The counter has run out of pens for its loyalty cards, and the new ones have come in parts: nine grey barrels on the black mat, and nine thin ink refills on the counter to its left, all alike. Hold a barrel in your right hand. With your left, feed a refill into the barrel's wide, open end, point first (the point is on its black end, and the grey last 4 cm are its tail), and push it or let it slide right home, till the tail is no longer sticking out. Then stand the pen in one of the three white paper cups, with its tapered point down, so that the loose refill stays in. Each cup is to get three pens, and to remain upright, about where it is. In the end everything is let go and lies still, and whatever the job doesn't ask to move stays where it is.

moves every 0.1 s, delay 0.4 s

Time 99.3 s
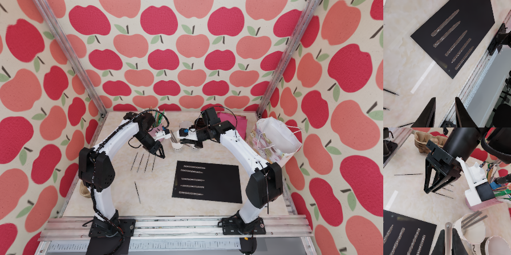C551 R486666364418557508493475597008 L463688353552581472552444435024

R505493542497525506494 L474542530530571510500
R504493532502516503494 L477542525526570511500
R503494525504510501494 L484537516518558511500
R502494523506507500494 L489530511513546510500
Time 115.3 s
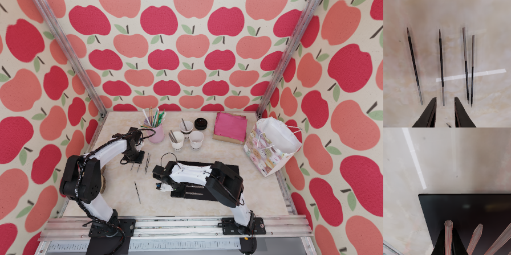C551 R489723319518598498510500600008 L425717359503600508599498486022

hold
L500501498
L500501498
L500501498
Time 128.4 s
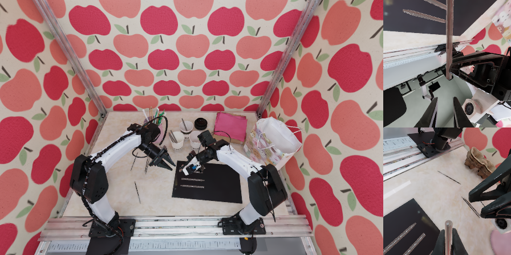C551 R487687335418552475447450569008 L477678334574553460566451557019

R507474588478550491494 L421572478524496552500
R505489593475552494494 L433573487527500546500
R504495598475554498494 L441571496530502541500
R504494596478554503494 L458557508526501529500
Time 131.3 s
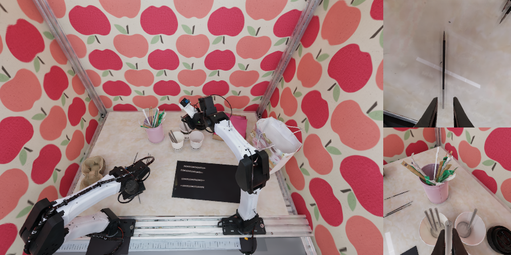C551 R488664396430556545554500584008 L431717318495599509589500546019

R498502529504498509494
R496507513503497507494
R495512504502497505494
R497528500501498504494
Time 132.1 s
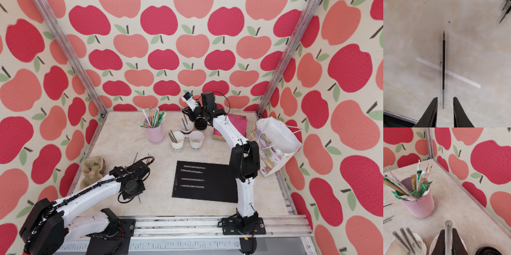C551 R488667414425544549554499584008 L431717318495599509589500545019

R499539500501499503494
R499528499
R500520499
R500511498
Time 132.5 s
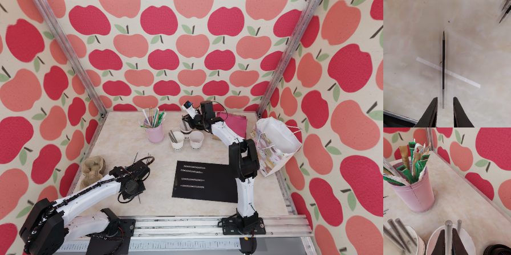C551 R488683413425546548554500584008 L431717318496599509589500545019

R500510497
R501512496497499501505
R501514495496499501500
R501514494496499501514
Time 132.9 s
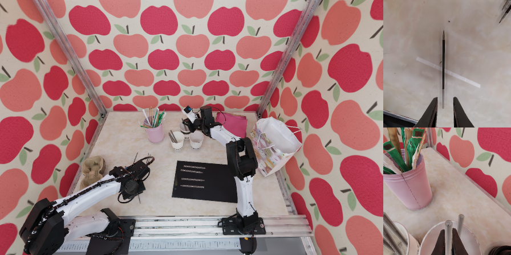C551 R487690414425544549554499584008 L431717318496599509589500545019

R501515494496499501506
R505511493496499500500
R509504492497500499500
R518491482495502495506
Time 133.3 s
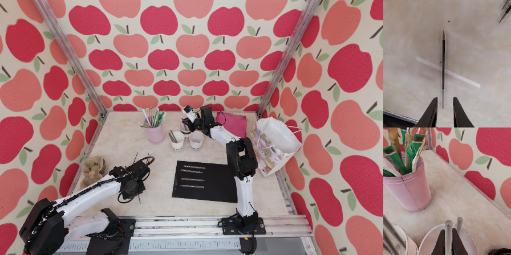C551 R487689415424542550554498584009 L431717318496599509589500545019

R525481471492504490506
R528470449488504482505
R529460434487503476500
R523474418484499469500
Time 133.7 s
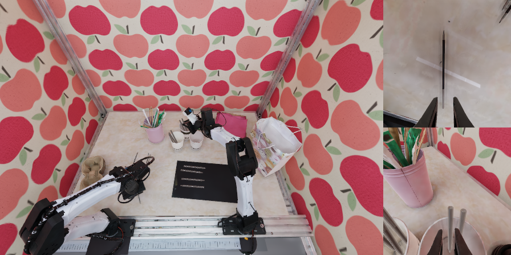C551 R489694413424545548554501584015 L431717317496599509589500545019

R516495407481495464500
R507521406479489458500
R507533409478484455500
R509545422481480451505
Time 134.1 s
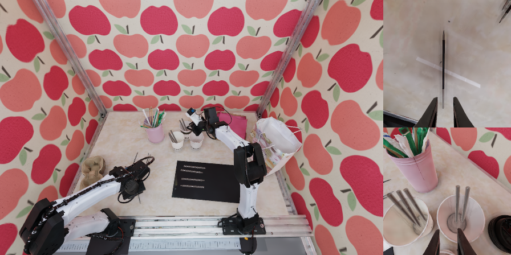C551 R496686400433560544557503582020 L431717317496599509589500545019

R510554435482477449505
R514568452483476447500
R518570463484476448500
R523551476489480457500
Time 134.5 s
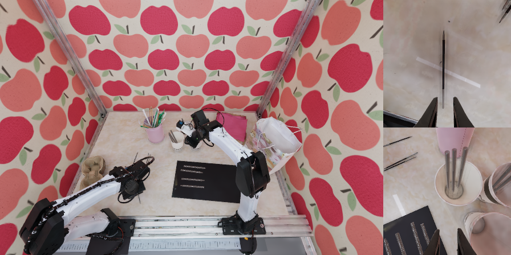C551 R492690374454586524546500589021 L431717317496599509589500545019

R525530484493484466500
R524506490496489478500
R521493494498493486500
R518490493498495490500
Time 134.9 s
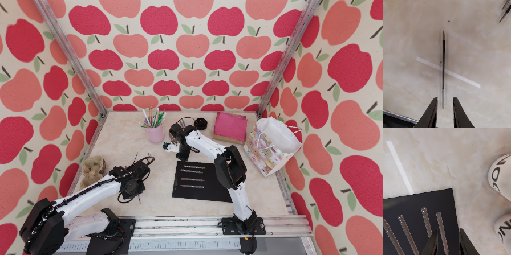C551 R488712361494600502523500597025 L431717317496599509589500545019

R516491492497496491500
R515491492497497492500
R514492492497497492500
R513494492497498493500
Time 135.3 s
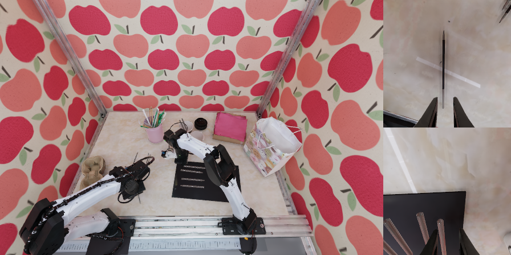C551 R490719359510600499514499599025 L431717317496599509589500545019

R511496492497498494500
R508498494498499496500
R504499496
R502499498
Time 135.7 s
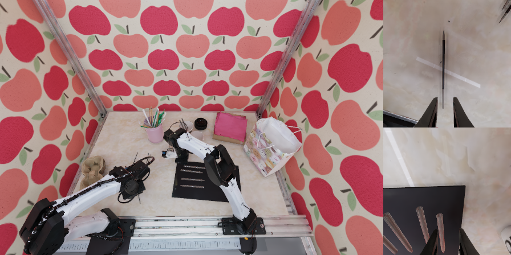C551 R491718359513599499512499599025 L431717317496599509589500545019

hold
hold
hold
R499503498 L499503500
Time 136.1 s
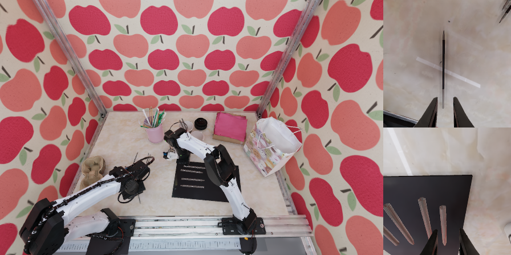C551 R494717358518598498511500599025 L431717317496599509589500545019

R499506495 L498507499500501501500
R499511494 L497513499
R498514494 L499516502
R497513497 L501516505
R496512500502500502500 L503515506502502499500
R496508502502501503500 L503511507503502499500
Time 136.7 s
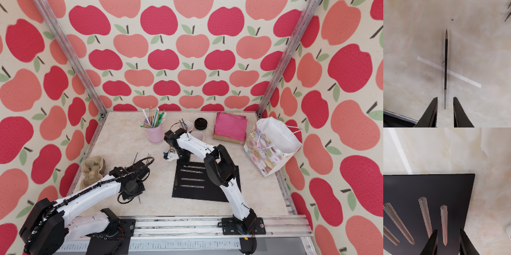C551 R495718357519598497511501599025 L431719317495600508589501546019

R496505502502501503500 L503507507503501499500
R497504501 L503504507
R497503500 L503503506
R497502500 L502503504
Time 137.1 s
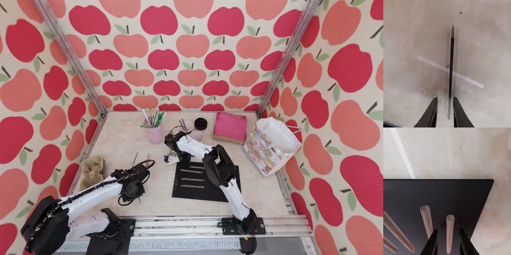C551 R495722356519598496510502599025 L430723316494600507589502545019

R498502499 L501503504
R498501499501501501486 L501503503
R498500499501501501486 L501503503
R499499499500500501481 L501503503
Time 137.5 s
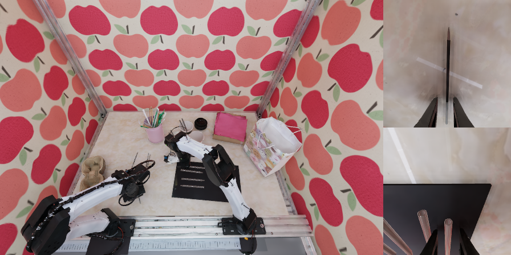C551 R495723356518598497510501599025 L430724316495600509589500545019

R499499498499500500489 L501503503
R499499498499500500494 L501503503501501500490
R499499498499500500494 L501504503501501500490
R499499498499500500494 L502504504501501499485
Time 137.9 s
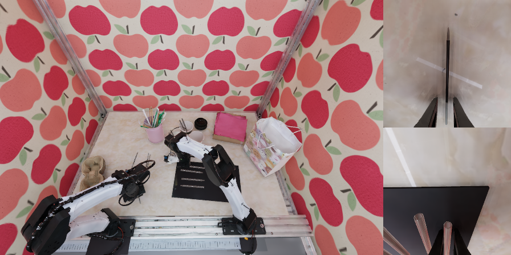C551 R494724357518598498511500599010 L430724316495600509589500545019

R500499498 L504504504501501499490
R500499498 L506504506502500497500
L507504506502500497500
L507504506502501497500
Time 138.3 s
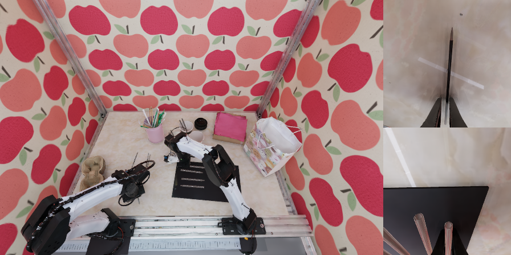C551 R494724357518598498511500599008 L429724316493599508589503545006

L507504506502501497499
L507504506502500497499
L507504506502500497499
R500499502 L507504506502500497499
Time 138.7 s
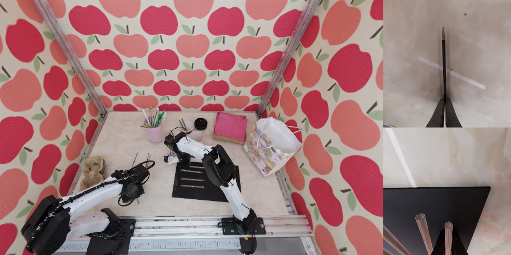C551 R494724356518598498511500599008 L429724316493599507589503545002

R500499503 L507504506502500497499
R500499503 L507504506502500497499
R499499503 L507504506502500497499
R499499503 L507504505502500497499
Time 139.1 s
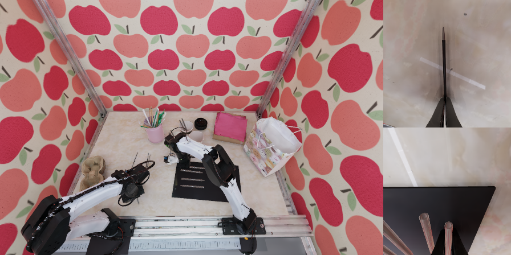C551 R494724355518598497511501599008 L428724316493599507589503545002

R500499503 L507504506502500497499
R500500502 L507504506502500497499
L507504506502500497499
L507504506502500497499
R500492501500499501494 L511495506500499495499
R499483500499499502494 L514485505499498492499
R499465498496494510494 L528463505494495482499
R499449494492490517494 L538443503488493475499
R500440488490482530494 L551429499484495468499
R498436485489477540494 L558426490479498464499
R495448478493470547494 L564429482476504463499
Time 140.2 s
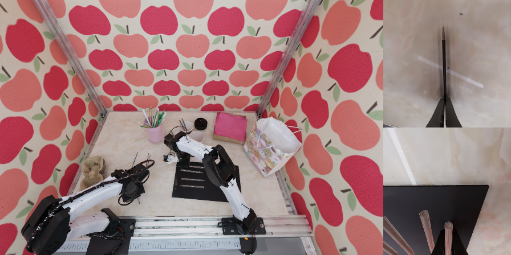C551 R494721356517599497510501599008 L430722316496600506589500546002

R490463473496465551494 L568430480474507462499
R483479472503461553494 L572429482474509461499
R476483477511461556494 L575427483474511459499
R472485480519462557494 L574430487475512459499
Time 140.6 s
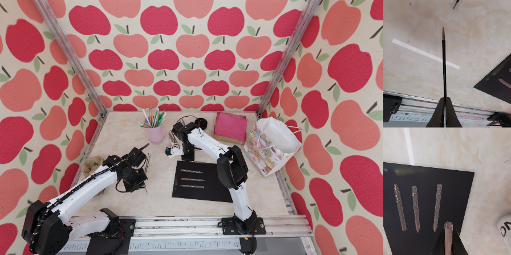C551 R495703355490599492496508600008 L445702321526596498582479552002

R470482483524463558494 L572432489475513459499
R470479485525468552494 L559448496480511466499
R472477485524472546494 L548462502484509473499
R477478488518480534494 L530477503490506482499
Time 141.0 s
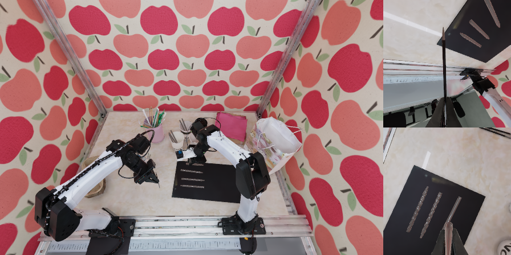C551 R496698346452586481464500593008 L465683320557579476575462554002

R482479490513486524494 L520485504495504487499
R487483493508492516494 L512487501498503490499
R492489494504495511494 L510486500499502491499
R495493493501496508494 L509487500500502492499
